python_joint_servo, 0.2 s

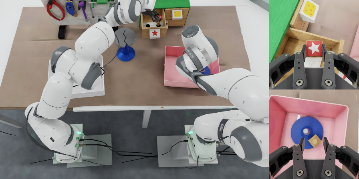R joints 7 -32 11 -152 -18 113 112, 345 -378 146, 3 -42 -91, -100 -7 0, 46. L joints -52 39 17 -69 -46 133 58, 660 -150 186, 20 -60 -77, -95 -32 1, 38. Camera -192 -12 1110, 38 1 -92, 0 -100 -1
right.servo_j([0.122, -0.563, 0.192, -2.650, -0.319, 1.966, 1.951])
right.gripper.move(0.046)
left.servo_j([-0.900, 0.687, 0.302, -1.204, -0.799, 2.325, 1.005])
left.gripper.move(0.038)

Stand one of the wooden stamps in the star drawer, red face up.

right.servo_j([0.112, -0.575, 0.197, -2.666, -0.322, 1.966, 1.948])
left.gripper.move(0.000)
